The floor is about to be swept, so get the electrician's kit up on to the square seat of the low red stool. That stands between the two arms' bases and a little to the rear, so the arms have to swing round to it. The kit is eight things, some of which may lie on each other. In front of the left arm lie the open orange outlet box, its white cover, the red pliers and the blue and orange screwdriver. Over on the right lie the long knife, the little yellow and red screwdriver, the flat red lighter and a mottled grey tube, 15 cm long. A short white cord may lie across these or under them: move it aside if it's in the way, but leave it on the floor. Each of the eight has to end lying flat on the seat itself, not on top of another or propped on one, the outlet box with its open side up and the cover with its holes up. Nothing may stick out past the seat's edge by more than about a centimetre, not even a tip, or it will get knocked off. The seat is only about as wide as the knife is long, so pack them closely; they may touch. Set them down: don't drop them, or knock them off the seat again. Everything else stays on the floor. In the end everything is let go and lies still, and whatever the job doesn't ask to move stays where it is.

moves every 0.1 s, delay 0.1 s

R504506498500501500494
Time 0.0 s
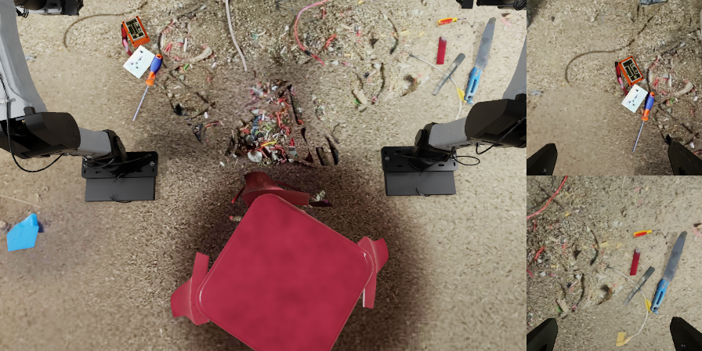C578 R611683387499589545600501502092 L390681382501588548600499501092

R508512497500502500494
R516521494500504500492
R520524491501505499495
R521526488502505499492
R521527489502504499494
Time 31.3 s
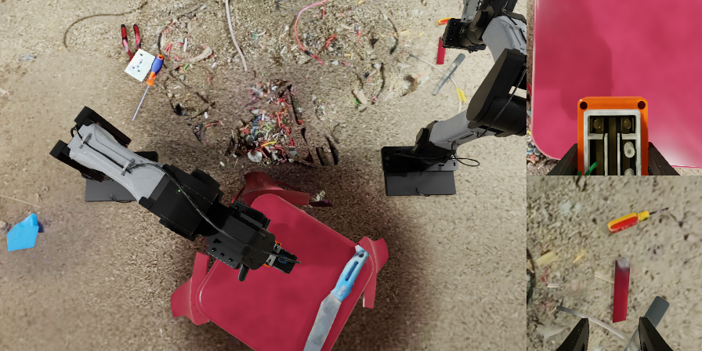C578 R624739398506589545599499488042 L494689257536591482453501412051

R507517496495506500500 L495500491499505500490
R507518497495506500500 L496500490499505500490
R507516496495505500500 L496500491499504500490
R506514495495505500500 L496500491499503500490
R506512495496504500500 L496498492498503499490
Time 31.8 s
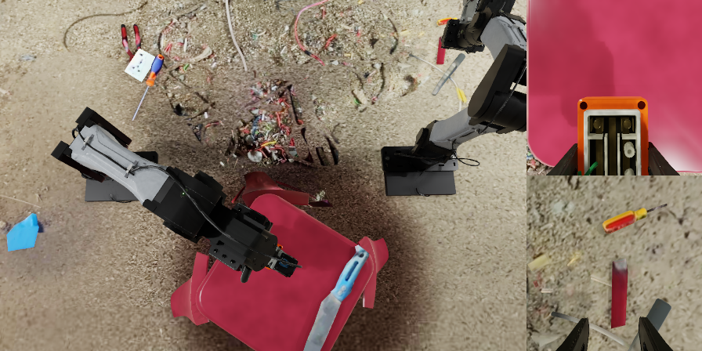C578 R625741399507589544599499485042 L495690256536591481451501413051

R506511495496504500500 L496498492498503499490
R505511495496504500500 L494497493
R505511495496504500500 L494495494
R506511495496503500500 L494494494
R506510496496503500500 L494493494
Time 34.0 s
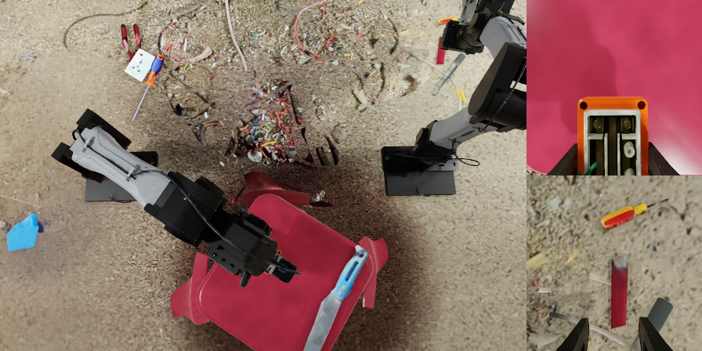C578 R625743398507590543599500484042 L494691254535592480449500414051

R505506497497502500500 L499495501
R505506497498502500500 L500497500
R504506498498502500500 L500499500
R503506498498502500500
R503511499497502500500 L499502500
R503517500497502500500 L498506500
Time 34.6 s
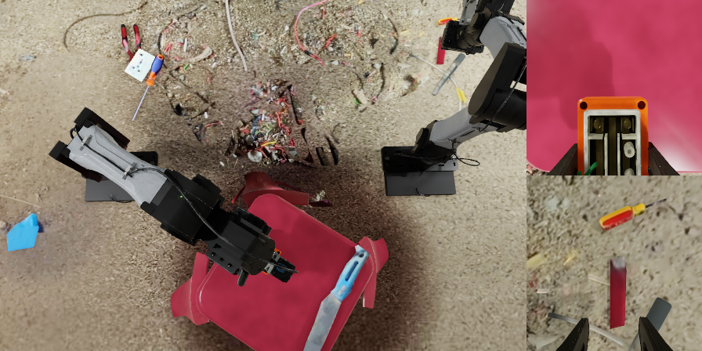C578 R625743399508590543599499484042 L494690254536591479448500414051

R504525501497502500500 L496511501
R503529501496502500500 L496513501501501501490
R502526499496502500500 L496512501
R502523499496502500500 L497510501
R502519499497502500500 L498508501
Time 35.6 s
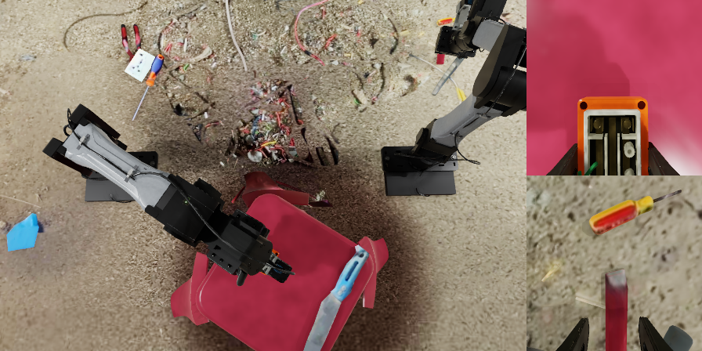C578 R626753402508590544599499483042 L493697254536591479447501415051

R502515499497501500500 L499505502
R501511498 L498503502
R501509497497501500500 L499501501
R501508496497501500500
R501508496497501500500
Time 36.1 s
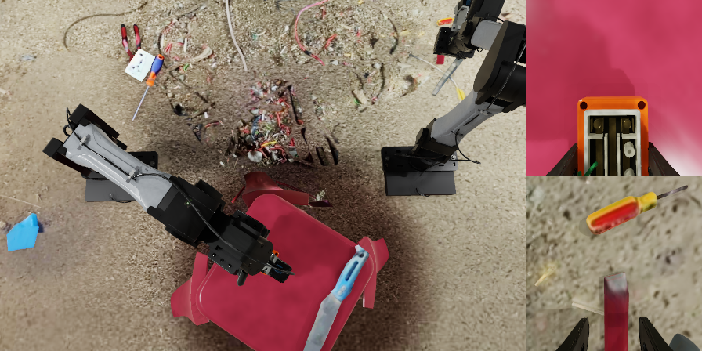C578 R627755402508590543599499483042 L493698254535591479447501415051

R501508497497501500500
R501508497497501500500
R501508496497501500500
R501507497
R501507497
R501507497
R501507497
R501507497
R501506497
R501503498
R501502499
hold
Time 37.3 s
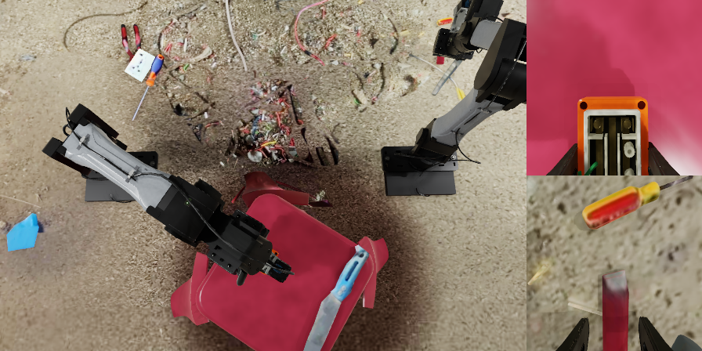C578 R627757402508591541598499483042 L493698254535591479447501415051

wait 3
R500501499500501500460 L500500501500500500514
R500500499500501500460 L500500501500500500510
R500500500500501500481 L500500501500500500508
R500500500500500500481
R500500500500500500481 L500503500
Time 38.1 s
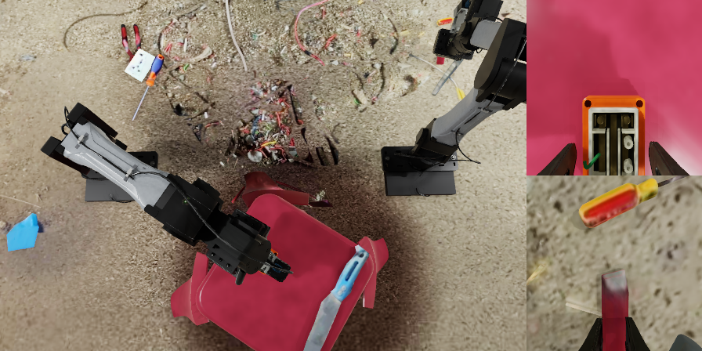C578 R627757401509591541598499482019 L493698254536591478447501415061

L500504500
L500504500
R499496500 L499500501
R499491500 L498497502
R499482499500499500490 L496491503
R499473500501498499490 L495484504
R497460502503494499490 L495473505499499499500
R496448507506491498490 L494467505
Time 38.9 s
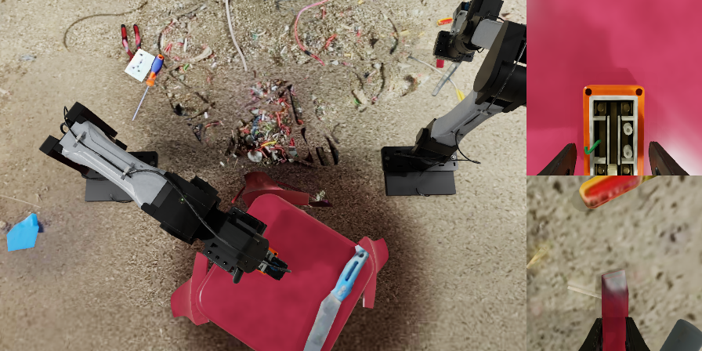C578 R626756397507593535598500482019 L491696255534592480447501415061

R490443508508487497490 L492468510499495498500
R483445504509483498490 L492472513499493498500
R475452498507480499490 L490480521499489499500
R471456495507478499490 L490484526499486498500
R468458495507478499490 L489490532500484499500
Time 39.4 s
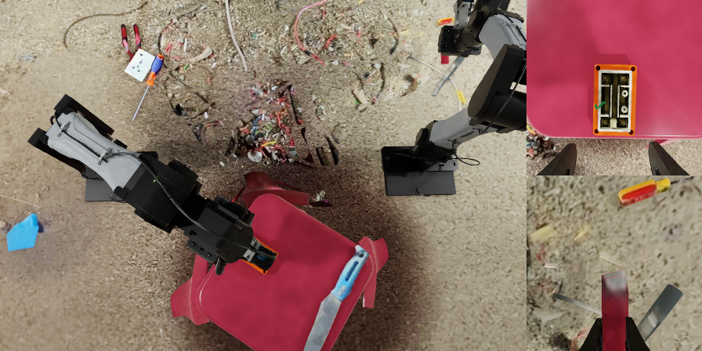C578 R620742393503594535600498496019 L485685259536591479451499413061

R467458494508478500490 L489499537501483501500
R467459493508478500490 L492507540502483502500
R467459492508479501490 L492509540502483502500
R466459492507479501490 L493507539502484501495
R466460491507479501490 L493504538502484500495
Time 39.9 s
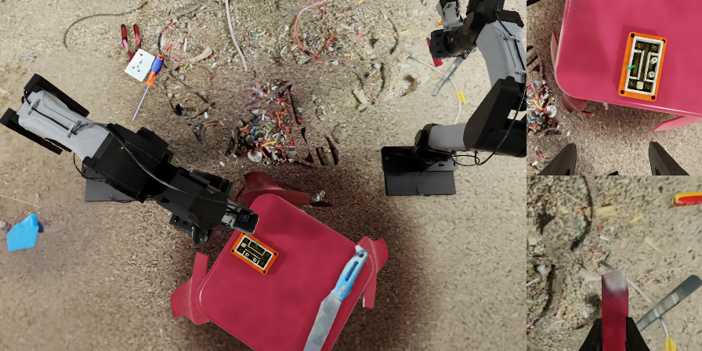C578 R609733387495593535598499518019 L479683270540590483463499407061

R466461490507479501490 L493504538502484500493
R466461489507479502490 L493505538502484501495
R465461488507479502490 L493506538502483501494
R465462487507479502490 L493507538502484501500
R464463486507480502490 L492508538502484502493
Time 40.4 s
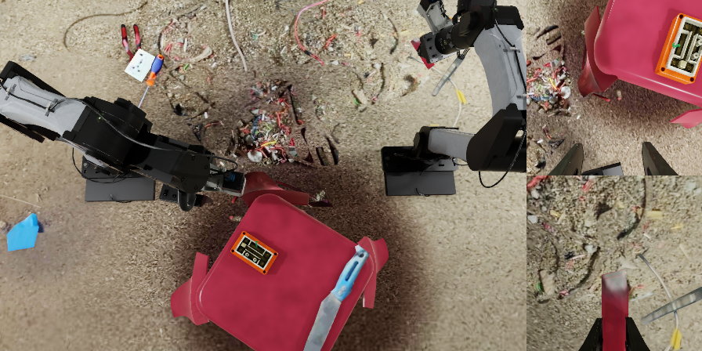C578 R596723379486594532591499542019 L473682283543590490479499402050

R465463485507480503490 L492508538502484502495
R465464484506481503490 L491509538502484502493
R465464483506481503490 L490510538502485502495
R464465482506481504490 L490511538502485502493
R465466481505482504490 L491511537502485502495
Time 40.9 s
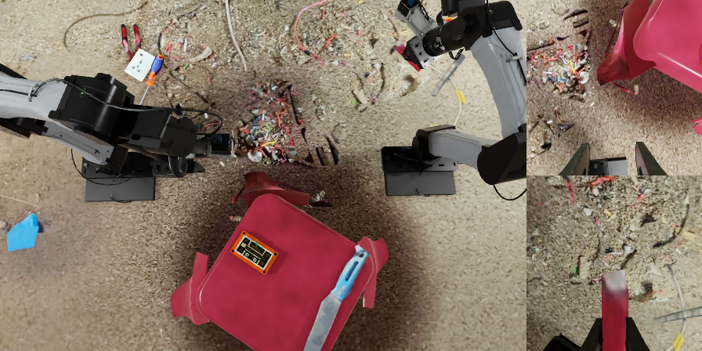C578 R581713371477593528576499565019 L467684298545589498497499400038

R465467480504482504490 L491513536502486502495
R465467479504483504490 L491514535502486502500
R467469478503484504490 L491515535502486503500
R468471477503485504490 L491515535502487503500
R471473476502485503490 L491516534502488503500
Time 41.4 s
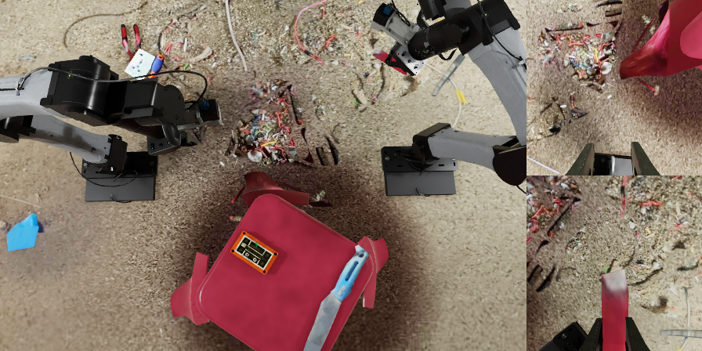C578 R568704363469592523557498582019 L462687310546589505514498401032

R472474474502485503490 L490516533501489503500
R474474472502486502490 L489517532501490503500
R476475471501486502490 L489518531500490503500
R478476470501487503490 L489519530500490503500
R479477469501486503490 L489520529500491503500
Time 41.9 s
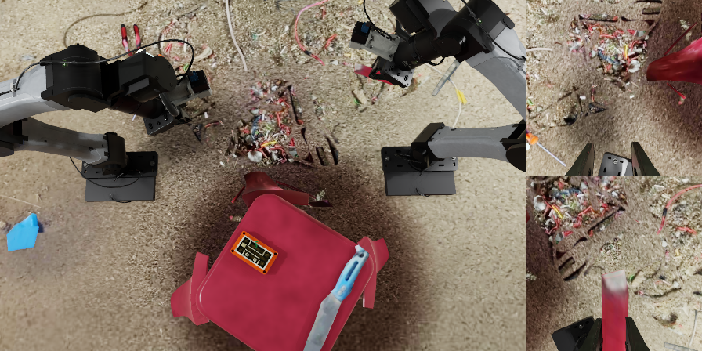C578 R555696349463592514533499595019 L457692325544588516534500406032

R481477466501486503490 L489520528500491503500
R483478465501486503490 L488521528499491503500
R484479464501487503490 L488521528499491503500
R485480464501487503490 L487522527499491503500
R485481464500487503490 L486522526499491503500
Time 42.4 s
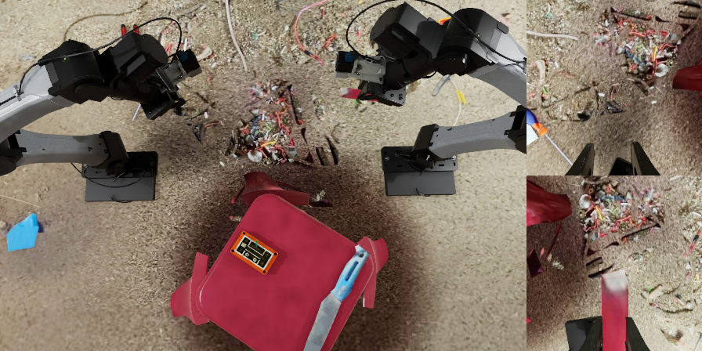C578 R546691334460592504509499600019 L451698337542588524548500413032

R486482465500487502490 L485523526498491503500
R486483464500487502490 L484523525498491503500
R485484464500486503490 L483523524498491503500
R486486464500486503490 L482523522498491503500
R486486464500486503490 L481523521498491503500
